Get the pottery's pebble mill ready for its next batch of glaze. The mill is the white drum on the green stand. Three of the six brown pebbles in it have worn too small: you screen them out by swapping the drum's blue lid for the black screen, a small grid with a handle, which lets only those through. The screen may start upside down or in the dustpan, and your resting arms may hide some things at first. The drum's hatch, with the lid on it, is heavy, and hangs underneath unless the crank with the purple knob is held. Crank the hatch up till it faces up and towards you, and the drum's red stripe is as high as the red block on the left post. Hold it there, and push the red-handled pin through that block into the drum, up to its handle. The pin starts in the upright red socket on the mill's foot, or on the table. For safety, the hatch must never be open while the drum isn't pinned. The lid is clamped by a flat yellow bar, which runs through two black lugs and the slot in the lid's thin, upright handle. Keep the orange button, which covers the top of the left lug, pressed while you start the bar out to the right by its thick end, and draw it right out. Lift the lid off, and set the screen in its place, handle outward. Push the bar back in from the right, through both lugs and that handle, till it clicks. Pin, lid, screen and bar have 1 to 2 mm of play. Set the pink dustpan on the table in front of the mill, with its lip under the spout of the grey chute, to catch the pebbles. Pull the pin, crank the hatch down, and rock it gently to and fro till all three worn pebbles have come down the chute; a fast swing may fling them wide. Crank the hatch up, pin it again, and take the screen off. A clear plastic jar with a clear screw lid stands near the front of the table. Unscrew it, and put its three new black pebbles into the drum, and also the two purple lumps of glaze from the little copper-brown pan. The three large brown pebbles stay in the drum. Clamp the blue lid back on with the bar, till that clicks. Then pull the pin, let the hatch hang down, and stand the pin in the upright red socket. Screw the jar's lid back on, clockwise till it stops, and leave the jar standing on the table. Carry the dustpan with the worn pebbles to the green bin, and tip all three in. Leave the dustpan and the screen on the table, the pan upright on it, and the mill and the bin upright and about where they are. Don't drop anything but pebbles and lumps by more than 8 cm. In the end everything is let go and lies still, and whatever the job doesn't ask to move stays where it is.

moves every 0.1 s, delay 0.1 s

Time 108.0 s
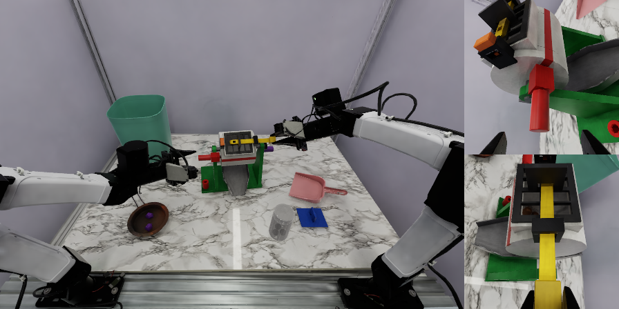C540 R536596387420551530491440579020 L476613376577519561509591460060

R476504500
R475504500
R479501497499498501490
R479500495498496502490
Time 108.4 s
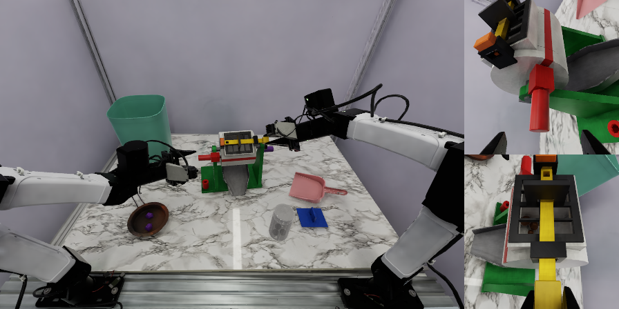C540 R531596386420551531491438578020 L476613376577519561509591460060

R476497492498494504490
R473495489498492505490
R470493486498491506490
R467491484498489508490
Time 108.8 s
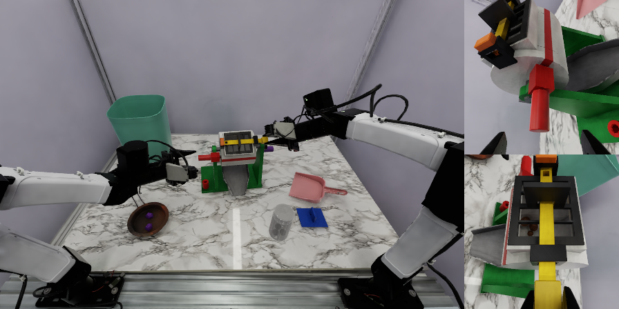C540 R530596386420551531491438578020 L476613376577519561509591460060

R471491484498489507490
R479491485498490506490
R480491485497490506490
R480491485497490506490
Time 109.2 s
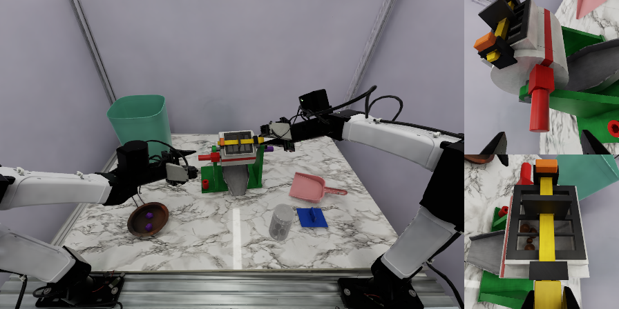C540 R527596386419550530491438578020 L476613376577519561509591460060

R480491485497490506490
R480491485497490506490
R480491485497490506490
R480491485497490506490
R480491485497490506490
R480491485497490506490
R486493489498492504490
R490495493499495503490
R495497496499497502490
R500500500500500500490
R504502503500502499490
R508504506499504498490
R507504505499503498490
R507504505499503498490
R507503505499503498490
R507503505499503498490
R507503505499503498490
R507503505499503498490
R506503505499503498490
R506503505499503498490
R506503504499503498490
R505503504500502498490
R504503503
R503503503
R503503503
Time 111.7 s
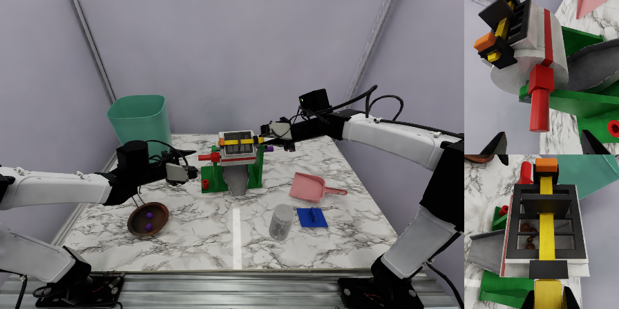C540 R527596386419550531491438578020 L476613376577519561509591460060

R503503503
R503503503
R503503503
R503503502
R502503502
R502502502
R502502501
R502502501
R501502501
R501502501
R501502501
R501502501
R499500500500500500490
R497498499501499501490
R497498499
R497498499
R497498499501499501514
R497498499
R498498499
R495497497500497502488
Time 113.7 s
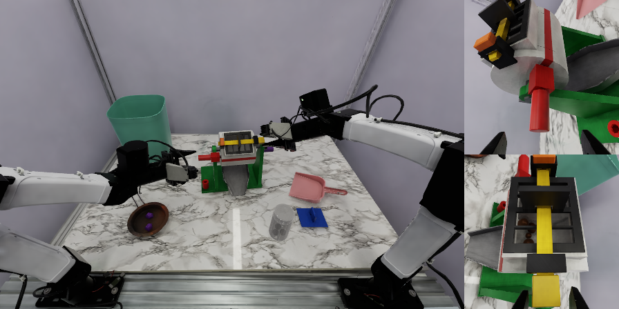C540 R528597387421552533492438578032 L476613376577519561509591460060

R493497495500497502488
R493497495500497502491
R494496496500497502500
R495496497500497502500
